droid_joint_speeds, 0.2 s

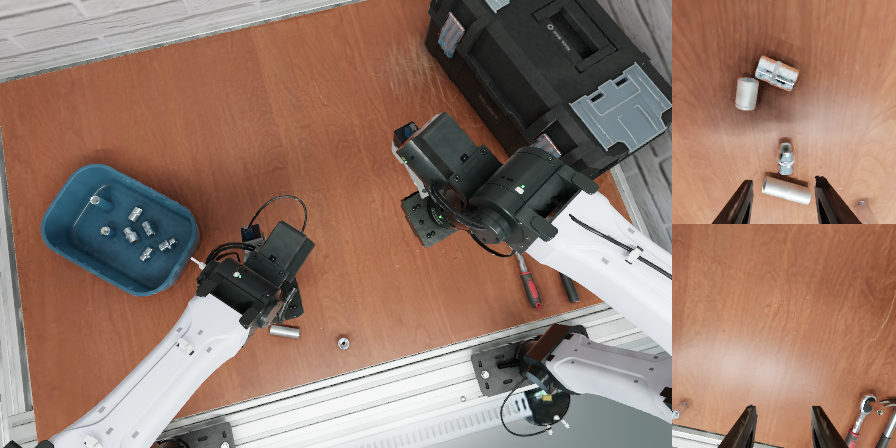R joints 30 83 72 -65 4 14, 265 -167 165, 23 6 -97, 26 -97 1, 40. L joints -47 98 62 -54 0 -47, 198 91 50, -1 0 -100, -3 -100 0, 39. Camera 153 -1 768, 20 -6 -98, -25 -97 0

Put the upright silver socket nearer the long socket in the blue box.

[0.00, 0.00, 0.00, 0.00, 0.00, 0.00, 0.53, -0.02, 0.13, -0.19, 0.26, -0.01, -0.02, 0.54]
